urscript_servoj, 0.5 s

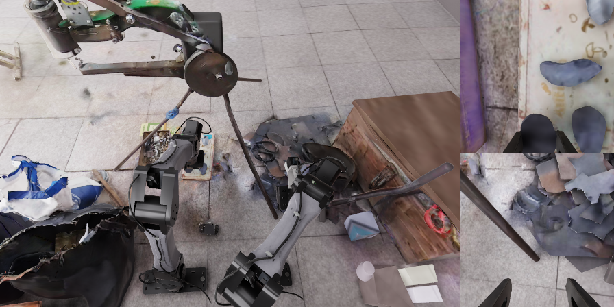R joints -42 64 59 -69 -19 -40, 202 -233 162, 41 9 -91, 4 -100 -8, 56. L joints -10 108 76 -41 -11 -5, 409 100 51, 30 15 -94, -4 -98 -17, 34. Camera -108 -50 901, 55 -1 -84, -5 -100 -2
servoj([-0.7279, 1.1176, 1.0292, -1.2092, -0.3397, -0.6999]) # right
rq_move(99) # right
servoj([-0.1808, 1.8816, 1.3281, -0.7242, -0.1904, -0.0830]) # left
rq_move(162) # left

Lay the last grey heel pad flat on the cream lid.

rq_move(102) # right
servoj([-0.1740, 1.9105, 1.3258, -0.6539, -0.2067, -0.0812]) # left
rq_move(133) # left
